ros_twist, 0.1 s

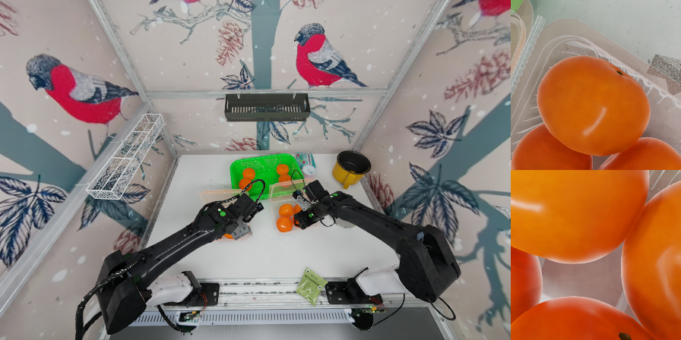R 262 -146 71, 14 26 -96, 51 -85 -15, 69. L 237 135 135, 43 -1 -90, -79 -48 -37, 74. Camera -50 58 804, 64 0 -77, -1 -100 -1

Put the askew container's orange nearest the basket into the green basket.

right_twist: {linear: {x: 0.033, y: 0.080, z: 0.259}, angular: {x: 0.03, y: -0.46, z: 0.22}}
right_gripper: {position: 0.063}
left_twist: {linear: {x: 0.000, y: 0.000, z: 0.000}, angular: {x: 0.00, y: 0.00, z: 0.00}}
left_gripper: {position: 0.074}
